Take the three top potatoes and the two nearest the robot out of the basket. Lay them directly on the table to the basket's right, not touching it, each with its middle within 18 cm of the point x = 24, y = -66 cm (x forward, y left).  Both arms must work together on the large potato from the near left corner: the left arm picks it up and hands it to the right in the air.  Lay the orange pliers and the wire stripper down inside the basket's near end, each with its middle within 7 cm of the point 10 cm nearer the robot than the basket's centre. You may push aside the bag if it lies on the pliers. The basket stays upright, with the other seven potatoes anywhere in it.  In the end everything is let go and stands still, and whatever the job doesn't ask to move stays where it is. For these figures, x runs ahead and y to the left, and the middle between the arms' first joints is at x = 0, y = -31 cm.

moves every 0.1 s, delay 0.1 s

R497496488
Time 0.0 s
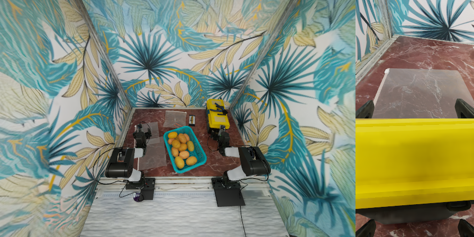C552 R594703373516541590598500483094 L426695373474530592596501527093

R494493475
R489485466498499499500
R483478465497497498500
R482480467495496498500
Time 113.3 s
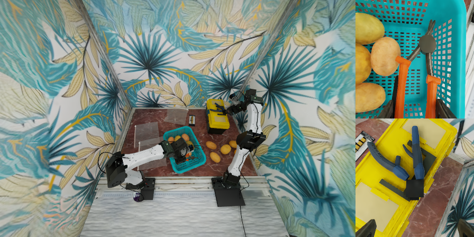C552 R614660399486584552589488545093 L513692309543590506536489407047

L513474502503500487490
L513474502503500487490
L513474502503500487490
L512476501503500488490
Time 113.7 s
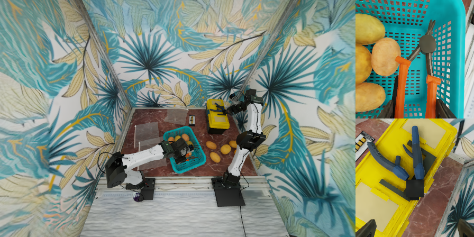C552 R614660399486584552589488545093 L514690309545589508537490408047

L510482500502501490490
L508491499500501494490
L505498499
L502501499
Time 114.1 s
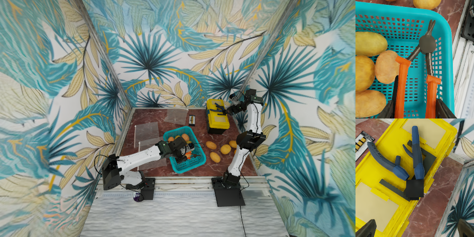C552 R614660399486584552589488545093 L516685309553584510535488407047

L500502499
L500502500
L500502500
L500502500
L500502500
L500503500
L500502500
hold
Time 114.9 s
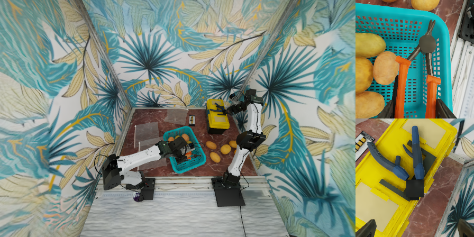C552 R614660399486584552589488545093 L516685309553584509535488407047

hold
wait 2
L500512501
L501523501501499500490
L501537500501498501490
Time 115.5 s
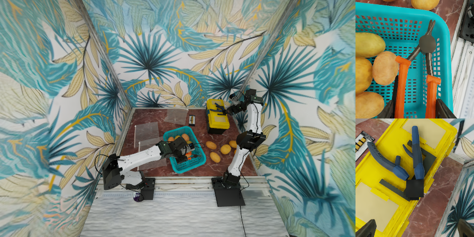C552 R614660399486584552589488545093 L517687309553584509535488407047

L502543501501497500490
L504536504502496499490
L506532507503496497490
L508529508504497496490
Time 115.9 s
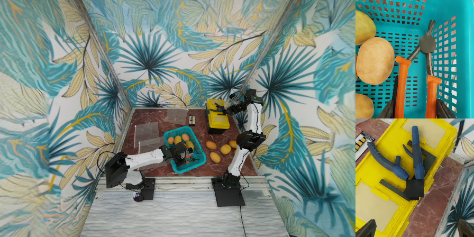C552 R614660399486584552589488545093 L515701307550586507537486408047

L508520508504498496490
L506519507504498497490
L506516507504498497490
L505517506504499497490
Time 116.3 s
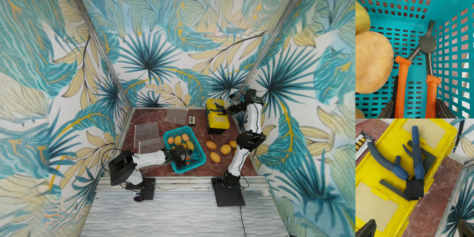C552 R614660399486584552589488545093 L517710308551585509538487408047

L502513505503499499490
L502511505503499499490
L503508506503499498490
L501510505503499499490
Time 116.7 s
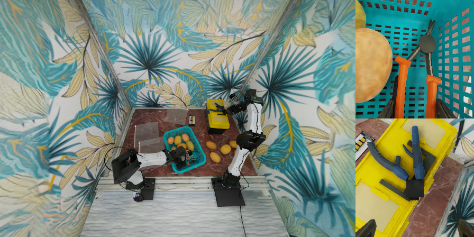C552 R614660399486584552589488545093 L517714308552585510538487408047

L499511504
L499510504
L500510504
L499510504
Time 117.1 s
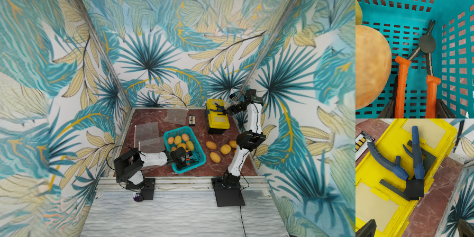C552 R614660399486584552589488545093 L518717308552585510538487408047

L499508504
L499505503
L499502504
L498502503
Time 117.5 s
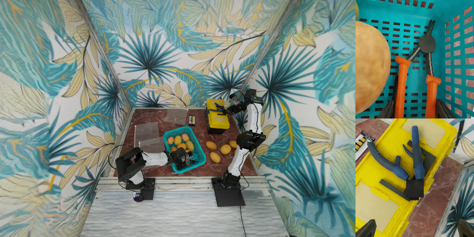C552 R614660399486584552589488545093 L518719308553585510538487408047

L498502503
L497502503
L497502502
L498501502
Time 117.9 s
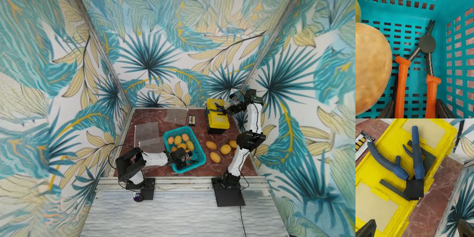C552 R614660399486584552589488545093 L518719309553584511538488408047

hold
hold
hold
hold
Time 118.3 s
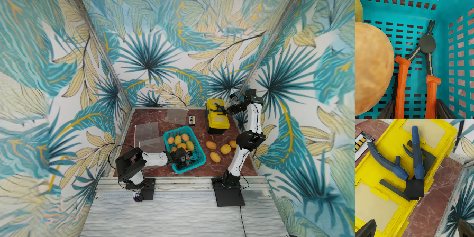C552 R614660399486584552589488545093 L518719309552584512539489408047

R495511505497501500472 L499501499500500500514
R490521511495502500472 L499501500500500500512
R489529515493502500486 L498487500500500500511
R488533517493502501500 L495474499
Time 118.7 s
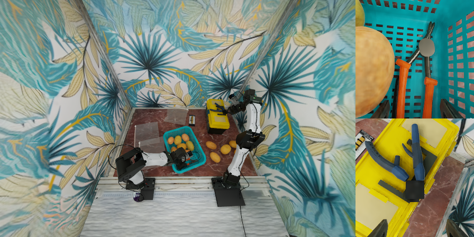C552 R613664401486586549589489545065 L518718309554583513539489408058

R492527513495502500500 L494461499
R496520509496502500500 L496451500
R497515509 L493453498498501503500
R497513507 L489471495497501505500
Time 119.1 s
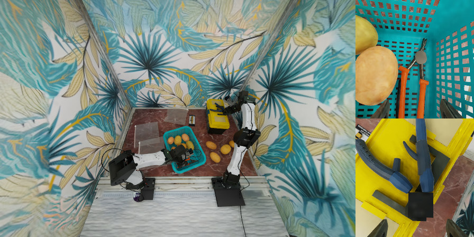C552 R611671405486588545589492544065 L520703311557581515538490408058

R496513507 L485475494496501507500
R496513506 L484472495496500507500
R496513506 L485461497496500505500
R496511504 L488467498497500503500
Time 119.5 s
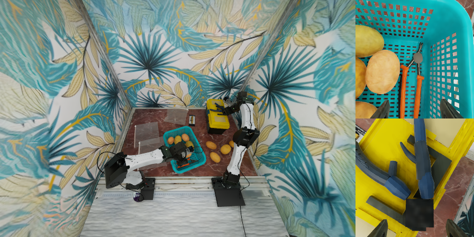C552 R611673406486588545589492544065 L518693311555582514538490408058

R496513505 L477473500497499504500
R496515505 L467479501496497505500
R496515505 L461475504496496504500
R496513504 L458477506497495502500
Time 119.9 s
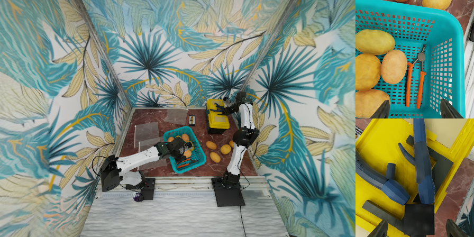C552 R611675407486588545589492544065 L513686313554583516542490410058

R496511503 L456485507497494502500
R496507502 L453495506496494503500
R496507501 L465501500496497504500
R497507501 L464506498495498504500
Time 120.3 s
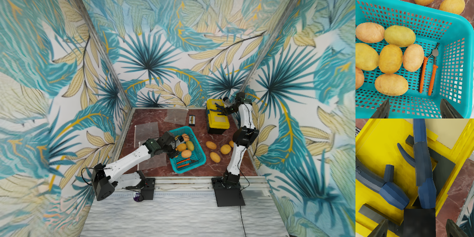C552 R611676408486588546589491544065 L499679320552582524552491415058

R497507500 L462506499495497504500
R497507500 L455505503495495503500
R498506500 L466503499495497502500
R499503500 L468504497495499502500
